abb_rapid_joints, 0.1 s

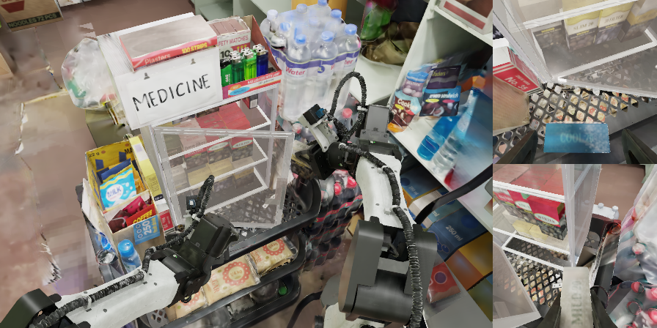R joints -30 83 66 -33 -45 -42, 373 -306 211, 74 39 -55, 48 -88 1, 23. L joints -54 91 51 -10 -30 -33, 296 -35 93, 72 -15 -68, -19 -98 1, 80. Camera -127 -4 855, 60 -20 -77, -30 -95 1
T_ROB_R: MoveAbsJ [-30.0,83.3,65.7,-33.5,-45.1,-42.0], vmax, fine, tool0;
T_ROB_R: g_MoveTo 22.9;
T_ROB_L: MoveAbsJ [-54.1,91.3,50.6,-10.3,-29.9,-32.7], vmax, fine, tool0;
T_ROB_L: g_MoveTo 79.9;

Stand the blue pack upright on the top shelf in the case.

T_ROB_R: MoveAbsJ [-34.2,80.5,66.8,-42.3,-40.9,-42.7], vmax, fine, tool0;
T_ROB_R: g_MoveTo 19.1;
T_ROB_L: MoveAbsJ [-53.6,93.5,50.7,-10.1,-29.4,-31.8], vmax, fine, tool0;
T_ROB_L: g_MoveTo 79.8;
